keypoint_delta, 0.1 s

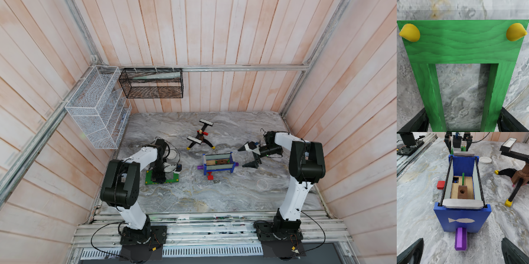R 232 785 456, -90 43 -7, -10 -5 99, 91. L -205 863 390, 0 100 -2, 9 -2 -100, 77. Camera 880, 0 78 63, 100 0 0

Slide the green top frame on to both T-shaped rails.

R502509498497488494499497503 L500501502500501512503498492
